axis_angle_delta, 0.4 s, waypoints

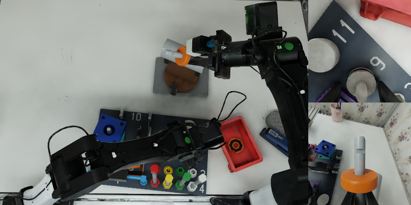R 345 -114 298, 19 83 -52, 96 -5 27, 14. L 181 -133 24, 16 -18 -97, -78 -63 -1, 54. Camera -23 -23 990, 34 0 -94, 1 -100 1

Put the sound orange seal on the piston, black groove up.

right position: 0.0 0.0 0.0; rotation: -0.84 0.04 0.54 0.1; gripper: 0.0
left position: 0.6 0.6 7.7; rotation: -0.92 -0.29 -0.26 5.6; gripper: 5.5
